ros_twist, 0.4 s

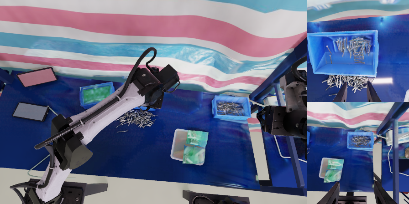R 268 -353 306, 47 1 -88, 2 -100 1, 52. L 378 -7 100, 28 9 -96, -9 -99 -12, 28. Camera 88 -52 763, 40 3 -92, 8 -100 0

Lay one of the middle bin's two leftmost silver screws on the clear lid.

right_twist: {linear: {x: 0.000, y: 0.000, z: 0.000}, angular: {x: 0.00, y: 0.00, z: 0.00}}
right_gripper: {position: 0.051}
left_twist: {linear: {x: 0.080, y: 0.133, z: -0.051}, angular: {x: 0.05, y: -0.02, z: 0.78}}
left_gripper: {position: 0.008}
